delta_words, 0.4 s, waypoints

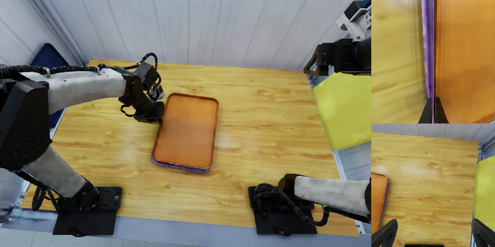R 355 316 314, -2 89 45, 100 1 2, 94. L -98 579 299, 34 94 -7, 92 -35 -17, 4. Camera 615, 0 89 45, 100 0 0

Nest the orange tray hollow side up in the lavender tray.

R right 0 L left 2 down 2 near 4 tipnear 1 close 4
